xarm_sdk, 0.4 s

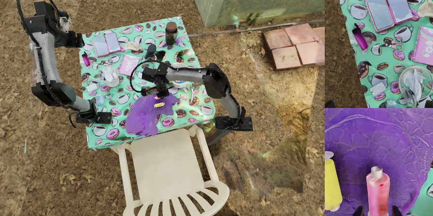R 146 19 38, -1 2 -100, 96 27 0, 30. L 276 446 301, 45 -1 -89, 2 -100 2, 93. Camera -308 -5 997, 36 1 -93, 4 -100 0
right.set_servo_cartesian([145.6, 19.0, 37.6, -179.9, -1.4, 105.6])
right.set_gripper_position(272)
left.set_servo_cartesian([275.6, 445.8, 301.0, 179.0, -26.6, 1.5])
left.set_gripper_position(850)

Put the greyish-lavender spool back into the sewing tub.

right.set_servo_cartesian([144.8, 15.9, 27.0, -179.9, 1.0, 105.0])
left.set_servo_cartesian([275.5, 445.7, 301.0, 179.0, -26.6, 1.5])
